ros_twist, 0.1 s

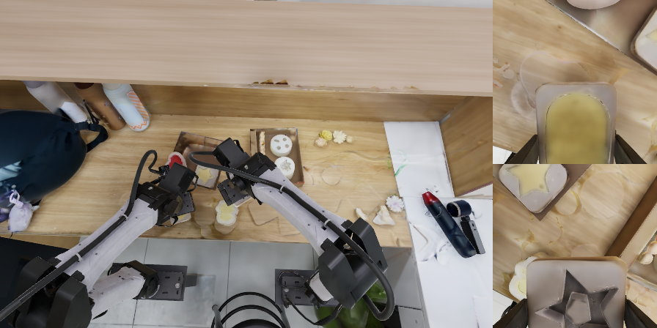R 269 -14 121, 20 12 -97, 54 -84 1, 79. L 223 180 63, 23 11 -97, 34 -94 -2, 62. Camera 20 -33 852, 41 1 -91, 3 -100 1

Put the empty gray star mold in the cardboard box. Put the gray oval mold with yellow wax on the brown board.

right_twist: {linear: {x: 0.226, y: -0.157, z: -0.022}, angular: {x: 0.01, y: -0.03, z: -0.60}}
right_gripper: {position: 0.067}
left_twist: {linear: {x: 0.248, y: -0.114, z: 0.040}, angular: {x: 0.03, y: 0.03, z: -0.67}}
left_gripper: {position: 0.050}
